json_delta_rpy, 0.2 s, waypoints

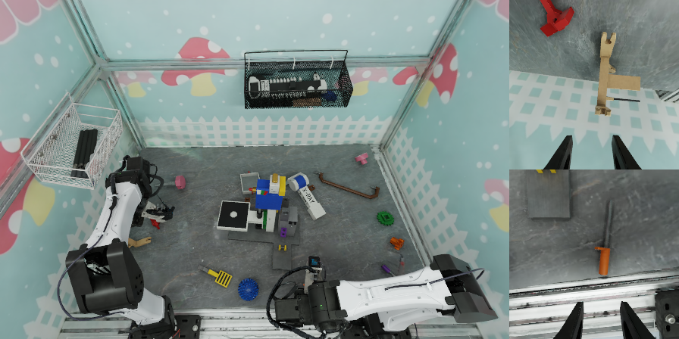R 58 -112 92, 37 -7 -93, -11 -99 4, 37. L 274 438 166, 3 50 -86, -99 -10 -9, 41. Camera -121 48 892, 63 -1 -77, -1 -100 0

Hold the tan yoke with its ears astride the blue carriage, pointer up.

{"right": {"position": {"x": 4.2, "y": -0.7, "z": -11.3}, "rotation": {"roll": 0.5, "pitch": -3.1, "yaw": -3.4}, "grip": 0.38}, "left": {"position": {"x": -12.5, "y": 12.0, "z": -7.1}, "rotation": {"roll": 3.9, "pitch": 5.2, "yaw": 0.6}, "grip": 0.44}}
